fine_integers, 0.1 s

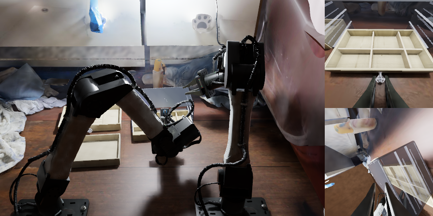R 450 -155 127, 28 82 -50, -43 -36 -83, 20. L 294 -69 17, 83 7 -55, 9 -100 2, 19. Camera -555 -53 761, 81 -1 -58, -1 -100 0
44970,-15504,12735,-19974,6454,-190,2020,29393,-6892,1739,-27359,-1378,-14747,1901

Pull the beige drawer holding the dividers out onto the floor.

44320,-15874,11082,-20330,6934,208,2041,23251,-6030,2159,-27044,-1474,-14472,0
